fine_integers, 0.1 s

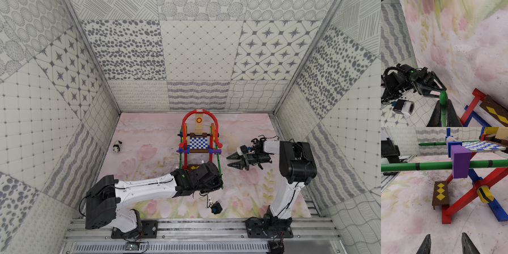R 296 -159 90, -1 97 -23, 100 0 -4, 38. L 153 -79 162, 26 -68 -69, -2 71 -71, 8. Camera -118 57 881, 64 -1 -77, 0 -100 0
29599,-15857,9008,-13900,-13524,-10576,3830,15302,-7911,16226,-1683,26848,-11055,815

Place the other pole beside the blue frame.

29611,-15856,8999,-13897,-13529,-10581,3920,15593,-7914,16142,-1583,26861,-11062,0
